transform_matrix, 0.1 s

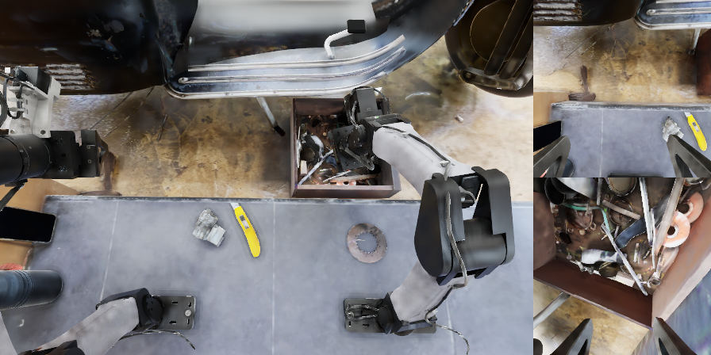R 392 -177 174, 20 13 -97, -94 -25 -23, 57. L 277 321 476, 47 2 -88, 1 -100 -2, 92. Camera 88 1 937, 30 1 -95, 1 -100 -1
right matrix: 0.274 -0.941 0.200 0.392 -0.959 -0.252 0.129 -0.177 -0.071 -0.227 -0.971 0.174; gripper: 0.057
left matrix: 0.883 0.011 0.468 0.277 -0.001 -1.000 0.025 0.321 0.469 -0.022 -0.883 0.476; gripper: 0.092

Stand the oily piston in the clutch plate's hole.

right matrix: 0.223 -0.948 0.226 0.412 -0.970 -0.191 0.152 -0.158 -0.101 -0.253 -0.962 0.153; gripper: 0.058
left matrix: 0.883 0.011 0.469 0.276 -0.001 -1.000 0.025 0.321 0.469 -0.022 -0.883 0.476
